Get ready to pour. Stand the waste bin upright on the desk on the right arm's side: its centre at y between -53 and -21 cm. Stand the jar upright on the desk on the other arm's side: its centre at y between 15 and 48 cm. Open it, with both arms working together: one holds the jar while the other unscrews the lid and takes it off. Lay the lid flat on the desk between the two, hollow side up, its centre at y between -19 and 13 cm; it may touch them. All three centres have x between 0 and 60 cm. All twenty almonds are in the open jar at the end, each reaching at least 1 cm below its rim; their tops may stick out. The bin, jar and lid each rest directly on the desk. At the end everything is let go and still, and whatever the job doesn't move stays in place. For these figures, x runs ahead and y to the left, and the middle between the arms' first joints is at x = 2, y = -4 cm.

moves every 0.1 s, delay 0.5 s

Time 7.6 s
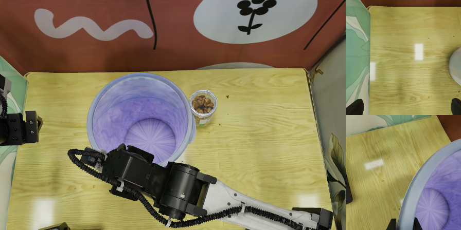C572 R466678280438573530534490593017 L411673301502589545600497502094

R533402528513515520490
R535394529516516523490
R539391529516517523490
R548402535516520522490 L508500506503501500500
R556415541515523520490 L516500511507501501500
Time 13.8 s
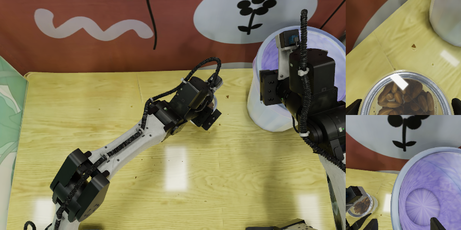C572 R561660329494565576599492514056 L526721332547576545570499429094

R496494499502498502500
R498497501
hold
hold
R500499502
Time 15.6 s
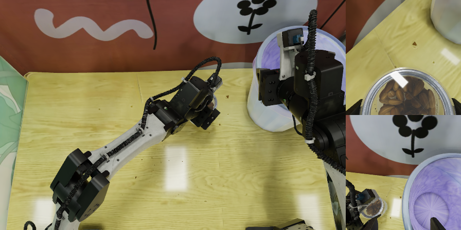C572 R558655328487561578599500517056 L525721332545577544570500429088

R500501499500500500539 L496493493499503500490
R500501499500500500539 L492486486498507501490
R500501500500500500519 L478480474498516501490
R500502500 L465474462498524500490
R483498502503493504500 L443476449497532500490
R465492504507487507500 L432477443498537499490
R438490500512475512500 L427478438498540498490
R417489495515467515500 L428479434498541496490
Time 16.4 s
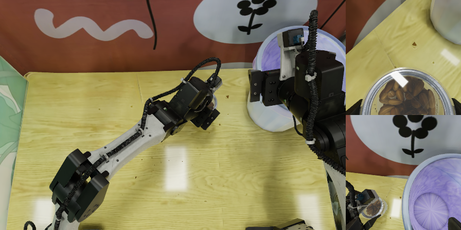C572 R558655328487561578599500517093 L525721331546577544569499428088

R408495488516461517500 L431477432498542494490
R406497485518459518500 L433476430498542491490
R413506481519458518500 L439473433498539490490
R418511478520457519500 L444470435499537487490
R427519475521457519500 L451468438500535487490
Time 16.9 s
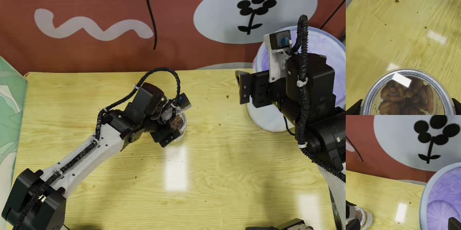C572 R547656328472556578595504531094 L499721315554581522544495410088

R433523472522457519500 L455467440500533486490
R439532471521458519500 L460470447500529487490
R442542472519459518500 L464471454500525488490
R446551470517459516500 L474483472503518490490
R449552468517459516500 L483497488505512493490
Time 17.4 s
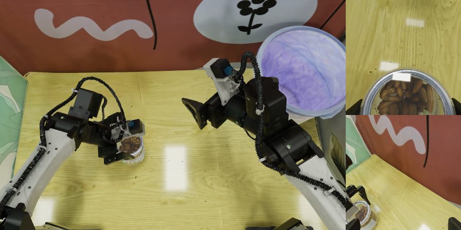C572 R513668322428538559567513573094 L469719299559581499509492401088

R451554467515459516500 L492506494503507496490
R454558466513460516500 L495512494500503498490
R457561468510462514500 L499506492498501497490
R458557473509465513500 L501501492497502497490
R466542484506475509500 L502501491498503498490
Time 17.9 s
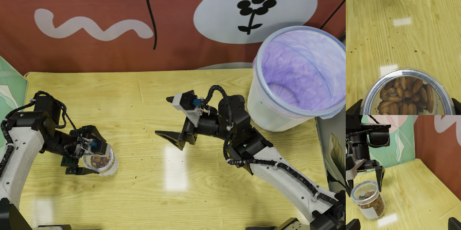C572 R490691313404517521523511597094 L450718289560579488484497401088

R475535491501484504500 L502501491498503498490
R487520495499491501500 L502501491498503498490
R493514497497495500500 L502501491498503498490
R497512497496497498500 L502501491498503498490
R497513497495498497500 L502501491498503498490
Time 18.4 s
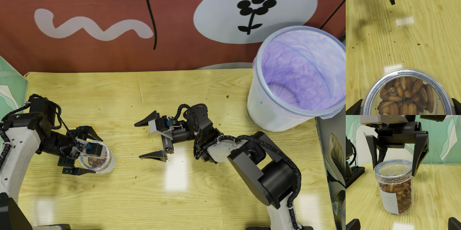C572 R470720303403503478478503597094 L447721290561579490483501402088

R497515498494498497500 L502501491498503498490
R497515498494498497500 L502501491498503498490
R498513498495498497500 L502501491498503498490
R499508498496499498500 L502501491498503498490
R499503499 L502501491498503498490
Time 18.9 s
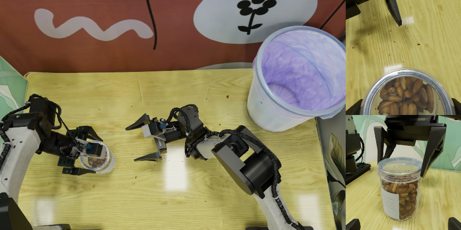C572 R465723302405499470470497595094 L447721290561579490483501402088

R499502500 L502501491498503498490
R500502500 L502501491498503498490
L502501491498503498490
L502501491498503498490
L502501491498503498490
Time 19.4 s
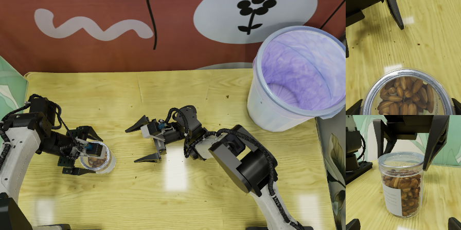C572 R465726301405500468468501595094 L447721290561579490483501402088

R490503497498497499500 L502501491498503498490
R480505494496494499500 L502501491498503498490
R460509490495491499500 L502501491498503498490
R448514486494490499500 L502501491498503498490
R449514484495493499500 L502501491498503498490
R456512483496496498500 L502501491498503498490
R469505486498498499500 L502501491498503498490
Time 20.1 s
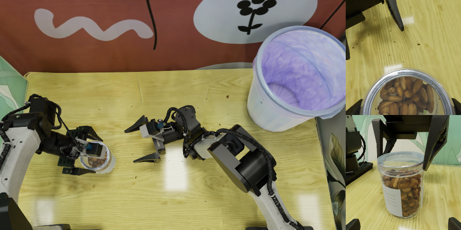C572 R463727301406499467467502594094 L447721290561579490483501402088

R475500492500499500500 L502501491498503498490
R485500496 L502501492498503498490
R492503499 L502501492498503498490
R497505502498502498500 L502501492498503498490
R498505503498502498500 L502501492498503498490
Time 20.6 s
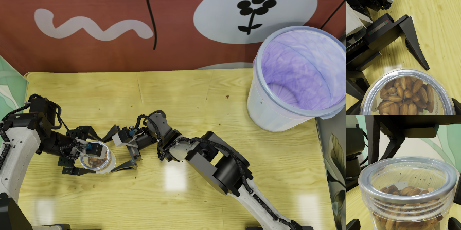C572 R444730292412496453453502588094 L447721290561579490483501402088

R498505503498502498500 L502501492498503498490
R498505502498502498500 L502501492498503498490
R498503502 L502501492498503498490
R498501502 L502501492498503498490
R499500502 L502501492498503498490
R499499502 L502501492498503498490
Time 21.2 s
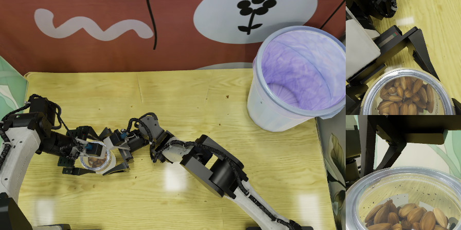C572 R439729290413495452451500587094 L447721290561579490483501401088

R500499502 L502501492498503498490
L502501491498503498490
L502501492498503498490
R500499501501500501460 L502501492498503498490
R500499501501500501460 L502501492498503498490
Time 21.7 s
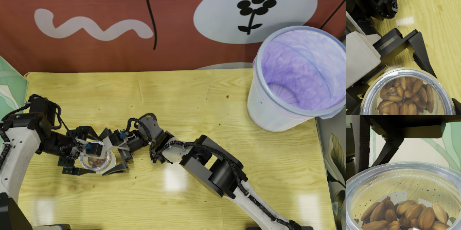C572 R439731290412496453453503588094 L447721290561579490483501401088

R501499499501499501460 L502501492498503499490
R501499499501499501460 L502501492498503499490
R501499499501499500460 L501501492498503499490
L501501501498493498490
L502501509499482497490
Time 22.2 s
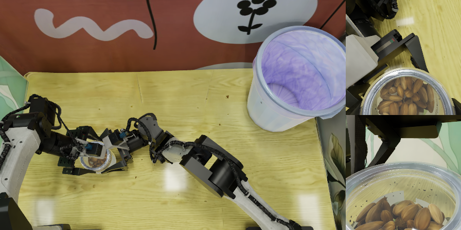C572 R439731291411496454454503589085 L448721290561578490483501401088

L500500512498468498490
L497500516498456498490
L494500517498450498490
L491500518498448498490
L489499518498448499490
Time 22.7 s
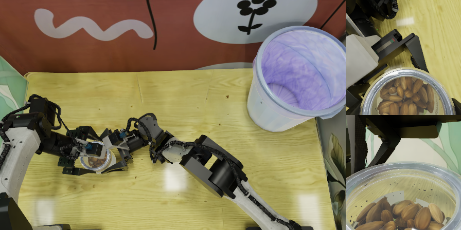C572 R439731291411496454454503589085 L448721290562578491485501401088

L487499518498447500490
L483499517498444500490
L480499516499442500490
L478499514500441499490
R501499498 L476499512500440499490
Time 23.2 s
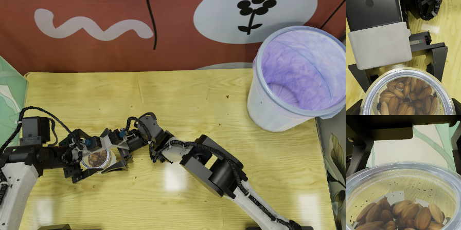C572 R439731291412497453453505588085 L447721292560577522534500406088

R501499498 L478500508500444499490
R501499498 L480501504500448500490
R501499498 L483504499499461501490
R501499497 L487507495497474502490
R501499497 L490503492496486502490
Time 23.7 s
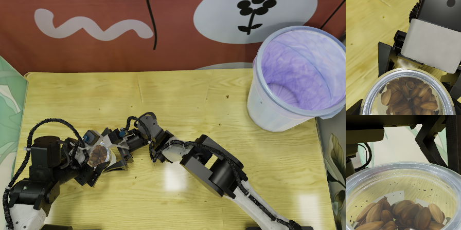C572 R439731291411497454454505588085 L446721293539577551579499439088

R500499497 L492500489494494503490
R500499497 L493491488493498503490
R500499498 L494483487493501504490
L489474489494501503490
L485469491496502502490
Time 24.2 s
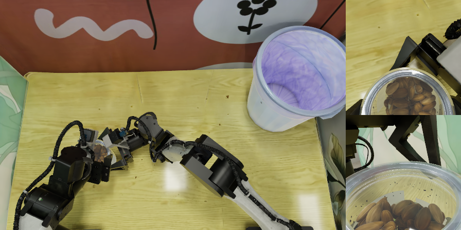C572 R439731292411497454454504589085 L445721293516577562597499476088

R501501501497500499490 L482469497500499502490
R500501501496500498490 L485471500503499501490
R500501501496500498490 L494477498
R500501501496500498490 L497481497
R500501501496500498490 L500484496502503500490
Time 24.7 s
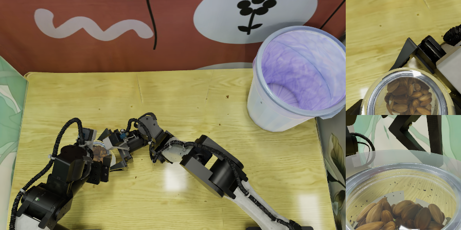C572 R439730291412496453453499588085 L444716292514579560598499478088

R500501501497500498490 L500485496501503500490
L500485496502503500490
L500485496502503500490
L500487497
L500493497
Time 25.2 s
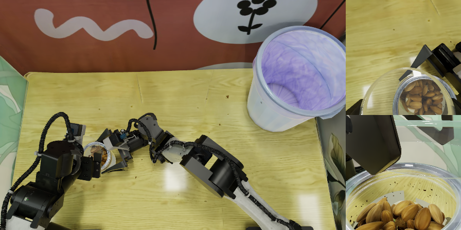C572 R439730291412496453453500588085 L439712293511578561599500483088

L500499498
L500501498
hold
hold
hold
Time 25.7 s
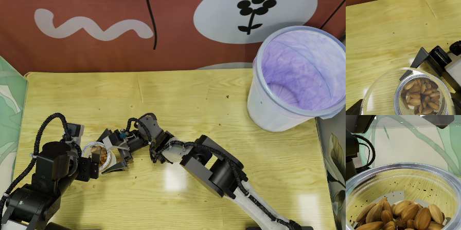C572 R439731290412496453453503588085 L439708293512577563598500481088

hold
hold
hold
hold
hold
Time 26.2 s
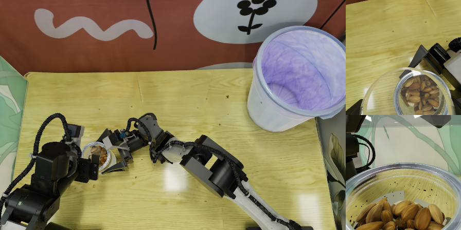C572 R439731290412496453453503588085 L439708292512578562598500480088

R500500501500500500514 L508498501494499490490
R500500501500500500510 L516496500488498481490
R509497503501498502509 L520487511481494468490
R518495504503497503500 L524483520475490460490
R528499510502498500500 L525481532473487455490
R537503518501501497500 L529480536474486452490
R543494524502506494500 L531482538475486451490
R541480528505511493500 L532483541476486451490
R536459530505514497500 L534489545476487451490
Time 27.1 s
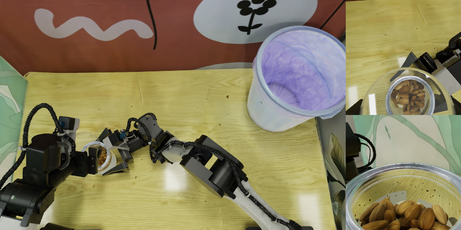C572 R439731290412497452452503587094 L441703296524578557597481485088

R531450533505516501500 L535491549477486450490
R530454540495521505500 L537494551478487451490
R531460547486526507500 L538496552478488451490
R533466556477531512500 L539499549480489454490
R535462563472535516500 L539503544480491456490
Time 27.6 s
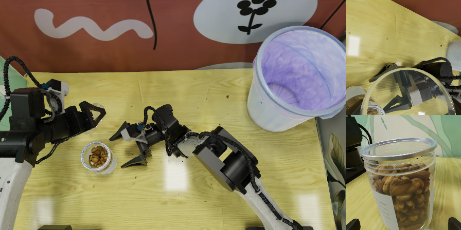C572 R454733298410503457457509590094 L449695313555571544573434515088

R535464568470537518500 L537512533481493462490
R537473570467538518500 L534520526481495467490
R537484566467537515500 L525526515483497477490
R536493562468535513500 L518529507486499486490
R528492544478526510500 L512522500490500492490
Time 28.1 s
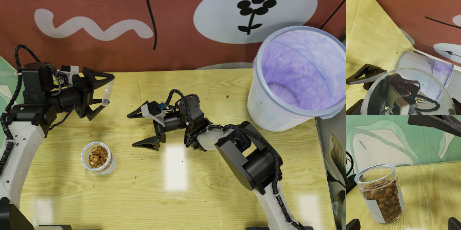C572 R467721314402497482482520596094 L461695333578544544523414545088

R521487529489517508500 L509518497493501496490
R514488516495511505500 L508518495494502497490
R511489509498508504500 L507519494494502498490
R509489507499506503500 L507519494494502498490
R509489505500505503500 L507520493494503499490
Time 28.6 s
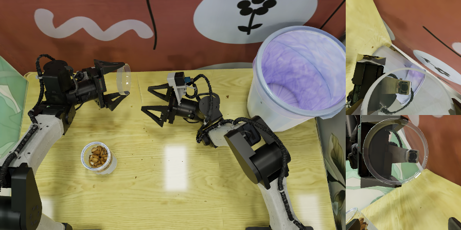C572 R479716337404486526515554583094 L469700342585527545493421560088

R508489505500505503500 L506518494495503499490
R508488505501505503500 L504512496497502499490
R507488504501505503500 L502505498
R506487503502503502500
R504487501503502502500
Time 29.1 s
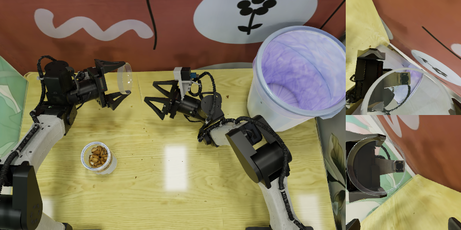C572 R481716342407486535520560577094 L470701342586525545491422562088

R502490500503501502500
R500496499
hold
hold
R499502499
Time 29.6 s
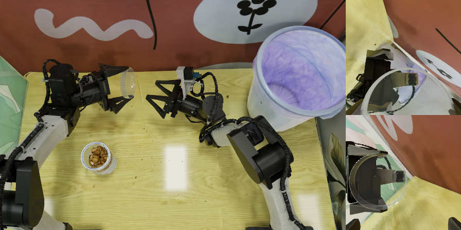C572 R483715343409486539522562575094 L472704341587526542491424565088

R499502499
R499503499
R499503499
R499503499
R499503499
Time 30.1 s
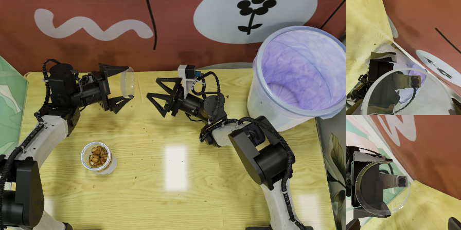C572 R484712343410483540522560577094 L472704341587526542491424564088

R499503499
R491508509497500498460
R483512519494502496460
R472510527495502496461
R463512531494502496480
R463514522495500496490
R467513513497498497500
R480515508497499497500
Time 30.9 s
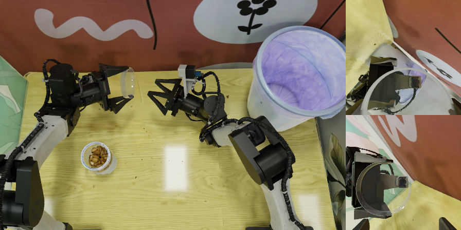C572 R483711344410482540522560577064 L472704341587526542491424564088

R489517507497500497500
R494520506496501496500
R495520506497501496500
R495519506497501496500
R495519506497501497500
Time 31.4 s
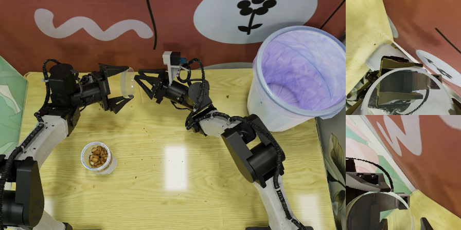C572 R472706351410480538520559578035 L472704341587526542491424564088

R495517504497501497500
R497511502
R498502501
R499497500
R499497500
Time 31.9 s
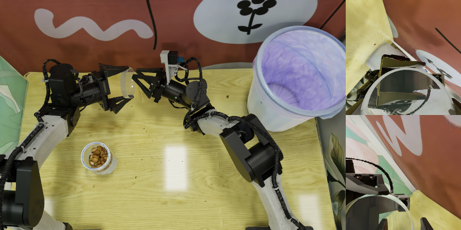C572 R471707352410481539520560578035 L472704341587526542491424564088

R500498500
R500498499
hold
R500499499501499500466
R500499499501499500466
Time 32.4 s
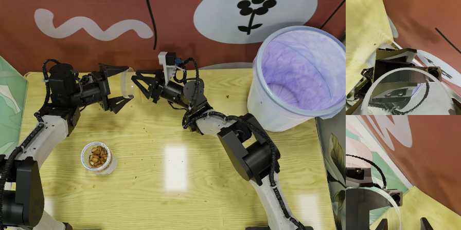C572 R470711353410484540523561576035 L472704341587526542491424564088

R500499499501499500488
hold
R501500502
R501500501
hold
hold
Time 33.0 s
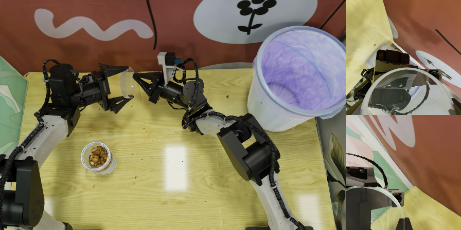C572 R469711352409484539522560577001 L472705341587526542491424565088

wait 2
L500499499500500500514
L500499499500500500507
R508502497499498498500 L494501491499503500506
R515506494499497496500 L487502483497505500500
R525517488497497487500 L472495473495505499500
R535523484496497478500 L459487466494504499500
R538520478498497469500 L453468464497501499500
